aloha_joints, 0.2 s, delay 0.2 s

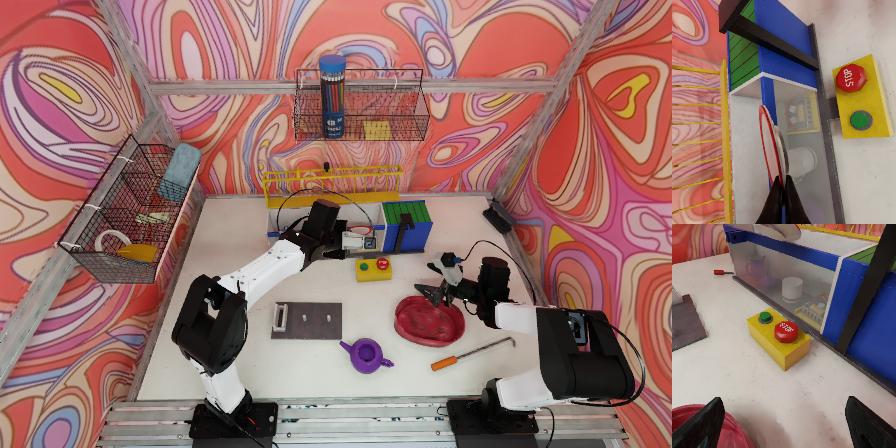R joints -3 86 25 28 -53 -26, 329 -190 114, 55 76 -33, 81 -59 -1, 82. L joints -32 100 77 -15 9 70, 416 20 189, 57 -53 -63, -72 5 -69, 4. Camera -118 65 891, 64 -1 -77, -1 -100 0
[-0.555, 1.754, 1.338, -0.265, 0.159, 1.225, 0.04, -0.058, 1.503, 0.444, 0.486, -0.927, -0.458, 0.90]

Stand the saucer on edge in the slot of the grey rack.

[-0.530, 1.505, 1.061, -0.169, 0.097, 0.838, 0.00, -0.058, 1.503, 0.444, 0.486, -0.927, -0.458, 0.90]
